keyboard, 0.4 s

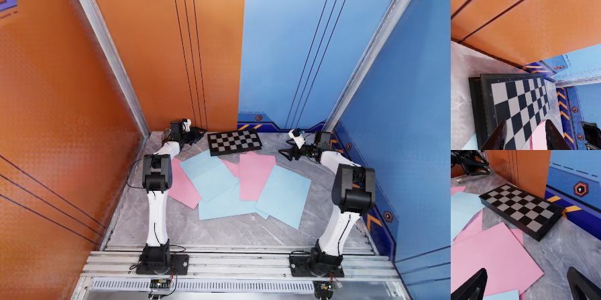R 307 718 646, -72 39 57, 63 1 78, 83. L -128 754 783, 70 33 64, 49 -87 -8, 40. Camera 873, 0 76 65, 100 0 0

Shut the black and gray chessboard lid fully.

L> d8 r2 s8 i1 q1 j4 z23
